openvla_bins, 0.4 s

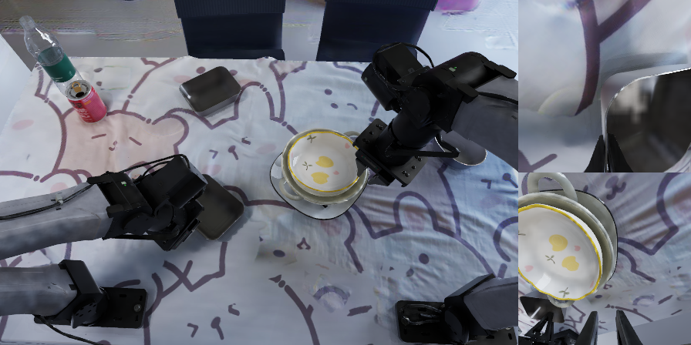R 190 3 636, -15 43 89, 73 66 -20, 19. L -135 103 736, 22 25 94, 64 -77 5, 3. Camera 737, -2 -46 -89

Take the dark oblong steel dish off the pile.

128 131 135 129 128 128 48 131 133 130 123 131 129 0
